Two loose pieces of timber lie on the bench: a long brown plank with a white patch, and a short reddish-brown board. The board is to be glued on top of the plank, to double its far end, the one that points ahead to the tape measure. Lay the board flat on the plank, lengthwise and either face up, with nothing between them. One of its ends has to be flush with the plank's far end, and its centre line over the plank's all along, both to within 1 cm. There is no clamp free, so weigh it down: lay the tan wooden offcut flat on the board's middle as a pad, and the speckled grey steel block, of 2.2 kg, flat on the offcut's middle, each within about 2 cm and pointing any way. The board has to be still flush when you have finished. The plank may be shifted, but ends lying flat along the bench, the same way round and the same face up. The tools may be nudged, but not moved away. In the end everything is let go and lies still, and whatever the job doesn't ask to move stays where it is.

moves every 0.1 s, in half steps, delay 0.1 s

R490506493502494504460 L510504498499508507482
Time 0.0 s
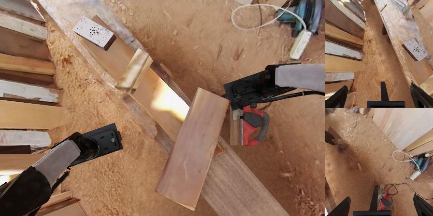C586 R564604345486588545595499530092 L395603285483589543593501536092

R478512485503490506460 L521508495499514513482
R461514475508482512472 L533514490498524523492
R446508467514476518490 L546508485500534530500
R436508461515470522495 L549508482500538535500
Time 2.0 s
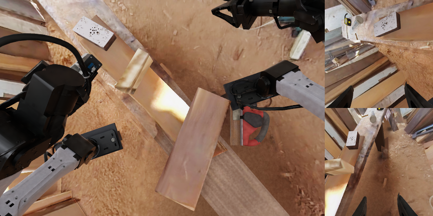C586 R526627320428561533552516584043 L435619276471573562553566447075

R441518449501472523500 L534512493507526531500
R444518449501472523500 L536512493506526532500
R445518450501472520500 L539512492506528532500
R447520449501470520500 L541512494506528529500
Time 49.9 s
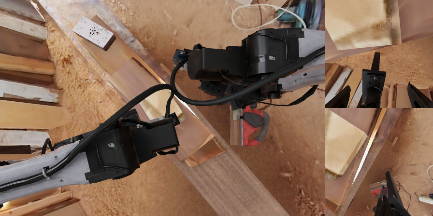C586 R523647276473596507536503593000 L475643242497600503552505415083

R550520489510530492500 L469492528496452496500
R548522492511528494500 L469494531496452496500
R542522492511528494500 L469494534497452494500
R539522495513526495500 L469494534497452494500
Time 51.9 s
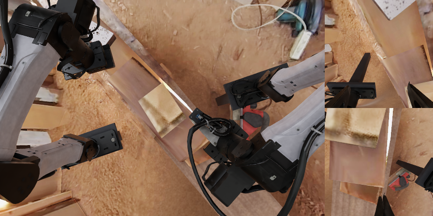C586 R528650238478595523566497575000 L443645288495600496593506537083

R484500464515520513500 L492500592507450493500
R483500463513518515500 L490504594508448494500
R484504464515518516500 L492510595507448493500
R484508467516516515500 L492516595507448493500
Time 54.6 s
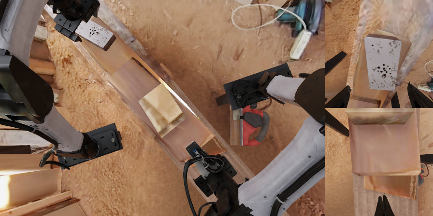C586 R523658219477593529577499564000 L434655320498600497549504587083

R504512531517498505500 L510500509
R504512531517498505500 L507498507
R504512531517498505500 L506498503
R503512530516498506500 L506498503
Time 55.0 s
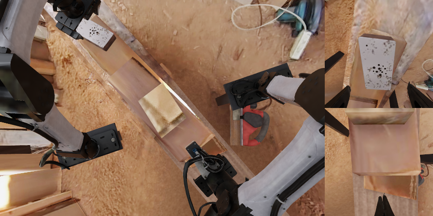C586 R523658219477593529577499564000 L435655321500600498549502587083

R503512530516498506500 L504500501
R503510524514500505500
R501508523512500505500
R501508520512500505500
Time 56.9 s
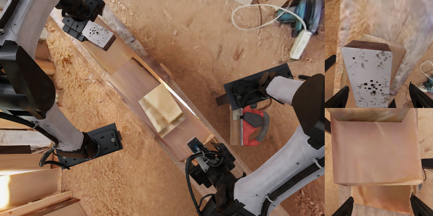C586 R524667223476590536577496564083 L435665324500600502549498587088

R501520525512500505500 L498536479493500502500
R503520524512500505500 L498534479492500500500
R501518523512500505500 L498530479492500500500
R503518524512500505500 L498530479492500500500
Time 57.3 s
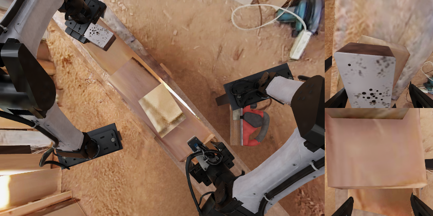C586 R524670224476590536577496564083 L435668324500600502549499587088

R501518525512500505500 L498530479493500502500
R503514524512500505500 L498528479493500502500
R501512523512500505500 L498522479492500500500
R501508523510500504500 L498518479493500502500
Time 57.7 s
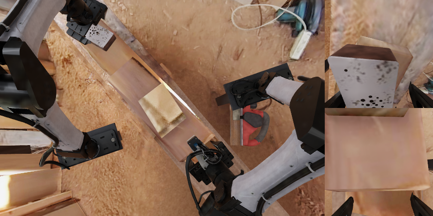C586 R524671224475590536577495563083 L435670324500600501549499587088

R501508523510500504500 L498516482493500502500
R501508523510500504500 L496516480493500502500
R501508523510500504500 L496516480493500502500
R501508523510500504500 L496516480493500502500
R501508523510500504500 L496516480493500502500
R501504517507500504500 L496516480493500502500
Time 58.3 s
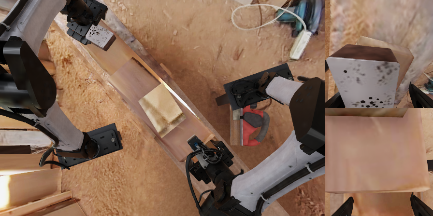C586 R525672225475589538577494563083 L435670324500600501549499587088

R499502510506500503500 L496514480493500502500
R499500507 L498512485
R500500506 L498506490
R499500504 L497506492
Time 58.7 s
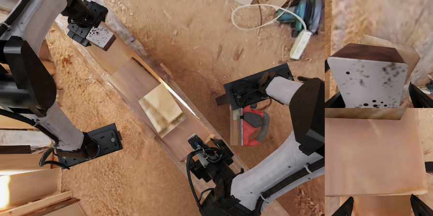C586 R525672226475589539577494563083 L435671322500600500549500587088

R499500504 L497506492
R499500504 L497506492
R499500504 L497506492
R499500504 L498506493
R499500504 L498504493
R499500504 L498502496
R499500504
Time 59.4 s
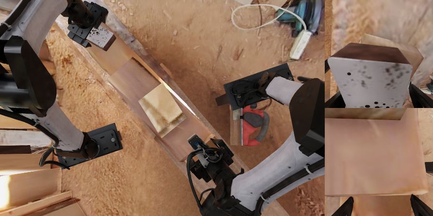C586 R525672226474588539577494563083 L435672321500600498549501587088

R499500504
R499500504
R499500504
hold
R499500504
R501496496 L500500500500500500460
R504490487 L500498500500500500460
R495484479494500500500 L500498500500500500460
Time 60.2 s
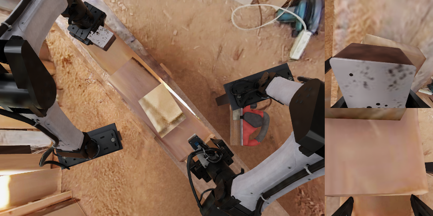C586 R525672226474587541577493564083 L434672321499600497549503587061

R484480470484500499500 L503498506503500497460
R483484471483500498500 L504480514508500497460
R486488471483500498500 L504460522514500496460
R487488475483500498500 L506444529520500496490
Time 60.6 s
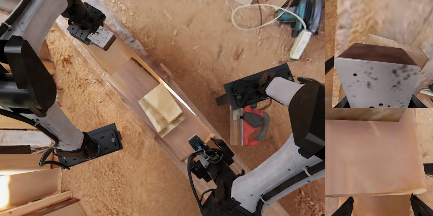C586 R525672226474587541577493564083 L434672321499600497549503587062

R486488477484500499500 L506426538525500496490
R489486479486500498500 L508412542531500496490
R491486481486500498500 L508398545535500497490
R491486481486500498500 L511394532537500495490
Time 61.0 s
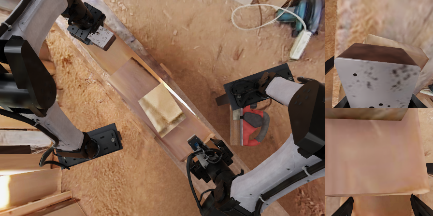C586 R524672226474588540577493564083 L434672321499600497549503587062

R491486481487500499500 L512392519538500497490
R491486481487500499500 L516392503537500495490
R491486481487500499500 L518392492534500496490
R491486481487500499500 L520394496534500496490
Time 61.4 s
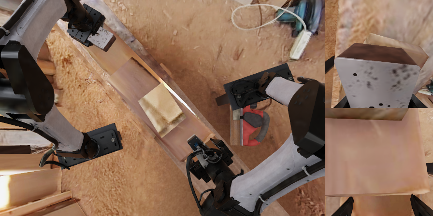C586 R524672226474588540577493564083 L434672319499600500549500587062

R491486481487500499500 L521392503534500496490
R491486481487500499500 L519392512537500495490
R491486481487500499500 L518392516537500495490
R494486483490500499500 L518392516537500495490
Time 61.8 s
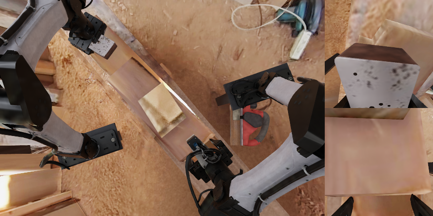C586 R524672225475589539577494564083 L435672312499600499549501587062

R496486486492500500500 L518390519537500495490
R498488487493498502500 L517388520538500494490
R498488487494498500500 L518388522539500495490
R499488489494498500500 L517388526539500495490
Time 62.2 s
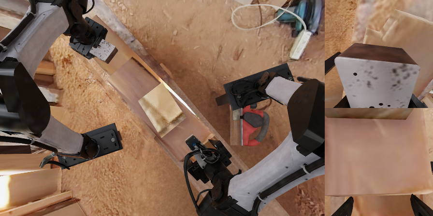C586 R523672225475589538577495564083 L436672308499600499549502587062

R499488489494498500500 L517388535539500495490
R501488487493500502500 L513388542541500494490
R501488487493500502500 L512388543541498494490
R501488487494500500500 L512388543541498494490
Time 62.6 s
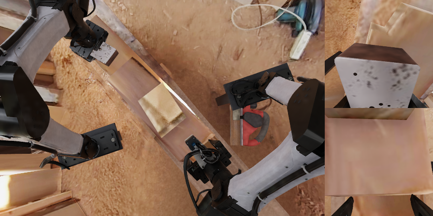C586 R523672225475589538577495564083 L437672307499600499550502587062

R499488489494500500500 L512388543541498494490
R499488486493500502500 L513388545539500495490
R501490487493500502500 L512388543539500495490
R501490487494500500500 L513388545539500495490
R501490490494500500500 L513388545539500495490
R501490487493498502500 L512388546539500495490
R501490487494498500500 L512388546539500495490
R501490490 L512388546539500495490
R501490490 L513388545539500495490
R502490489494500500500 L512388546539500495490
R502490489494500500500 L511388545539500495490
R501490487494500500500 L509390546539498495490
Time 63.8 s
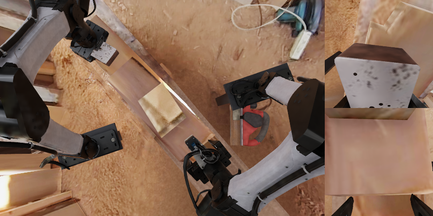C586 R523672225475589538577495564083 L437671307499600499550501587062

R501490487494500500500 L509392546539498495490
R501490487493500502500 L508392545538498494490
R501490490494500500500 L509392543538500494490
R501490490 L508392545538500494490
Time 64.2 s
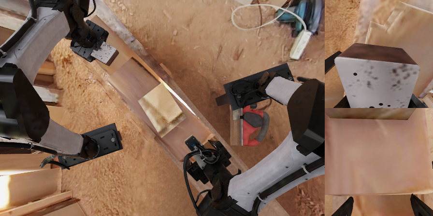C586 R523672225475589538577495564083 L437671307499600499549501587062

R501490490494500500500 L508392545538500494490
R502490489494500500500 L509392546538500494490
R502490489494498500500 L509392546539500495490
R502490489494498500500 L509392546539500495490
R502490489494500500500 L508392545538500494490
R499490499 L508382542538500494490
R496488507494500503500 L508370542538502494490
R494490516499500504500 L509354543539506495490
R498492517 L509356549542506495490
R504498514 L510362563546504494490
R504500514 L512370567549504493490
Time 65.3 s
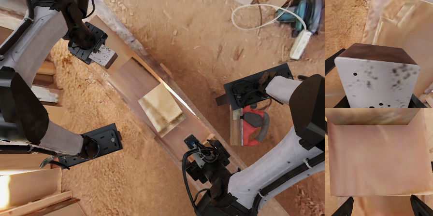C586 R521670225474590536578497563083 L437669304498600496550505587062

R500500521509500502500 L510360563546506494490
R500500521509500502500 L511364556544506494490
R498500520507500504500 L510366558545506495490
R494500527507500504500 L513356557546512494490
